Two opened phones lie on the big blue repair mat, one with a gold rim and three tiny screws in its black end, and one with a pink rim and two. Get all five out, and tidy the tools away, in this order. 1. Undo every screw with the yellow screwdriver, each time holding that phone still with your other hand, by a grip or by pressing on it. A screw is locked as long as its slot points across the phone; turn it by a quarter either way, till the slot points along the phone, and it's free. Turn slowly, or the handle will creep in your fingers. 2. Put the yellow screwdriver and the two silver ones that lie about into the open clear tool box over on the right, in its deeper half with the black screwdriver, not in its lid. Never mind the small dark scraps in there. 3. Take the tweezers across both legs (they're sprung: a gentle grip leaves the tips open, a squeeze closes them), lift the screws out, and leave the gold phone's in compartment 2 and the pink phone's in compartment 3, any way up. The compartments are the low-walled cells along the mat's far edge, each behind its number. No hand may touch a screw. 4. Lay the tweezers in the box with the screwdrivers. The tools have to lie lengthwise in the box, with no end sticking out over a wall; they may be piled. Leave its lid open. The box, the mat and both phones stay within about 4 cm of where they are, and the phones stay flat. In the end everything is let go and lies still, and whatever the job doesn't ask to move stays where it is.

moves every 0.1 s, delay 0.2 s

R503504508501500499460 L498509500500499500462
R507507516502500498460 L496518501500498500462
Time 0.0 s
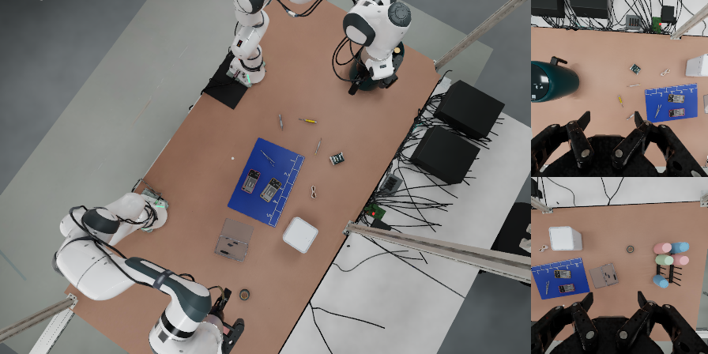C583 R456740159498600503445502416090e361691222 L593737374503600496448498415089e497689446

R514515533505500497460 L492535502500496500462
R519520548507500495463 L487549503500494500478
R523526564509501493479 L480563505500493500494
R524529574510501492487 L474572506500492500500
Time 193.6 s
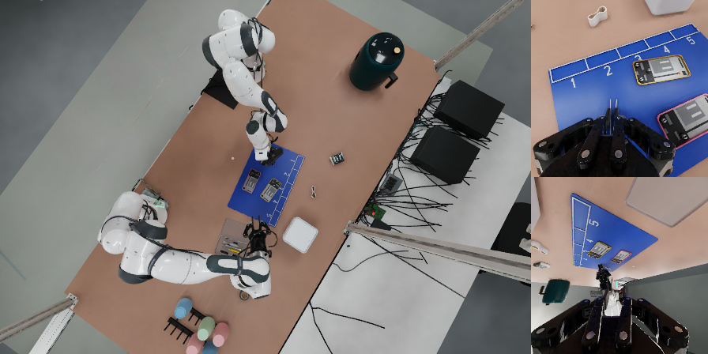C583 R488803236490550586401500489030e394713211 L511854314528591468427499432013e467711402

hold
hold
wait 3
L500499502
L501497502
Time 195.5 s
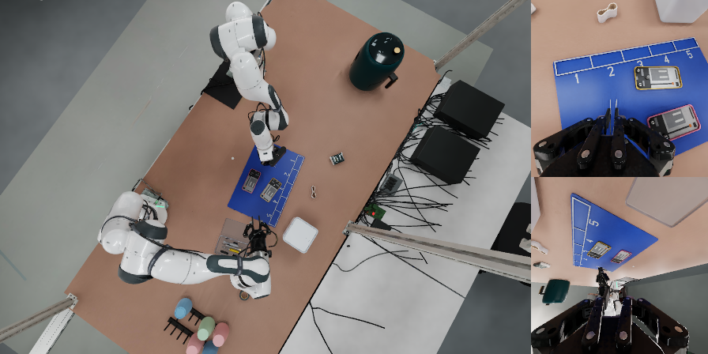C583 R488803236490550586401500489030e394713211 L510847313518594472439488422013e477705407

L477470482503478528500
L472481477504478527500
L472490474506478527500
L474496472507477526500
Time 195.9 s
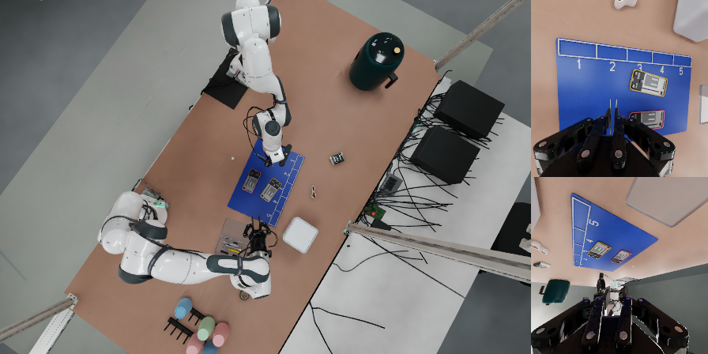C583 R488803236490550586401500489030e394713211 L506837310496597475464475410013e487700413

L476500469509476526500
L478501468510475526500
L477501467512476526500
L478500466513476526500
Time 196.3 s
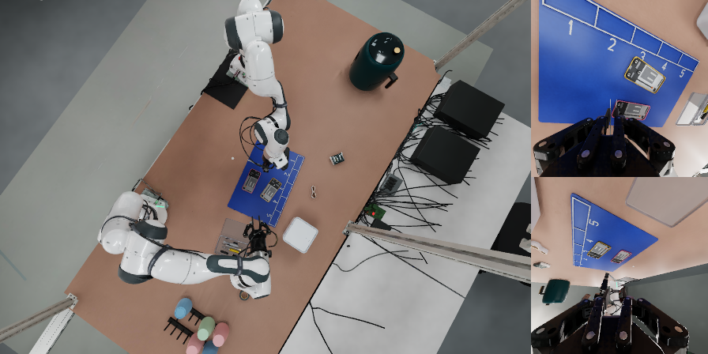C583 R488803236490550586401500489030e394713211 L496836304475595479492477403013e490703410

L480499468513478524500
L482499471513480523500
L484504478509486516500
L485508484506490511500
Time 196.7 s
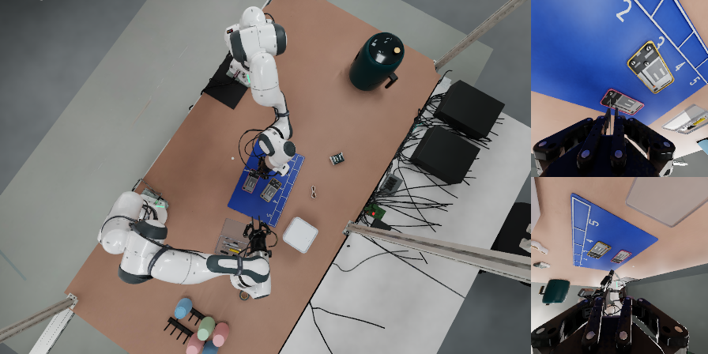C583 R488803236490550586401500489030e394713211 L487838296454588484521493402013e493711401

L490510493503494506500
L494508501502496504500
L500504503501496503500
L504501503500497502500
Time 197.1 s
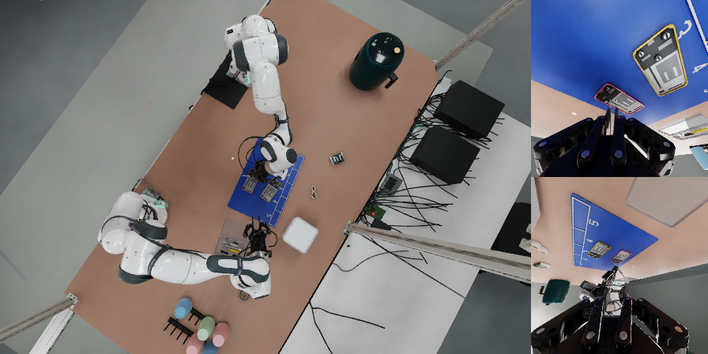C583 R488803236490550586401500489030e394713211 L483843294449585486526500403013e495716397

L505499503499497501500
L505499504
L505499504
L504499504
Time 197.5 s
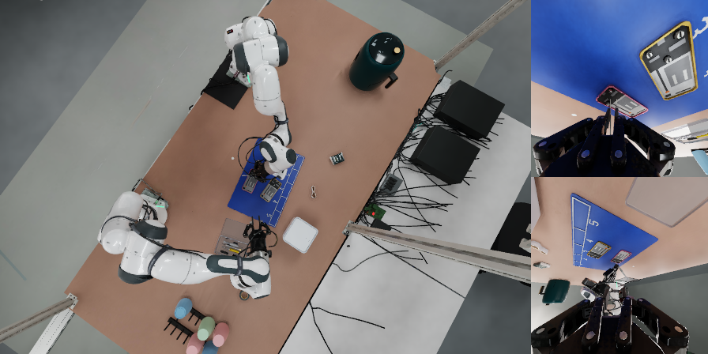C583 R488803236490550586401500489030e394713211 L482845295448584486527501404013e495717396

L505498503
L505497503
L505496502
L505496502
